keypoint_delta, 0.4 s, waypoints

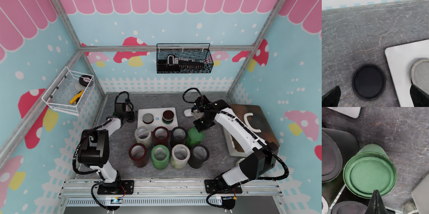R 228 691 385, -4 99 11, 91 -1 41, 0. L -228 785 571, 9 69 72, 99 0 -13, 99. Camera 878, 0 78 63, 100 0 0

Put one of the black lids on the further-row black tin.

R500496495497499502497500502 L485524509502484518493483514
